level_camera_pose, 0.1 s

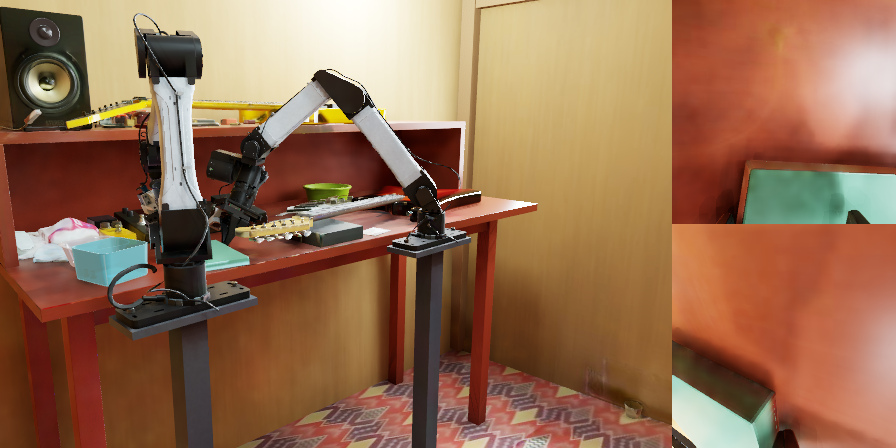R -254 299 1215, -29 83 -48, 74 51 44, 0. L -341 288 1157, -3 87 49, 68 -34 65, 59. Camera 312, 0 21 98, 100 0 0
R437575554471583452574551544000 L415572539497587549568466565059

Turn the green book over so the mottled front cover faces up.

R437573553472583451574551544000 L416569540507585553565456562054
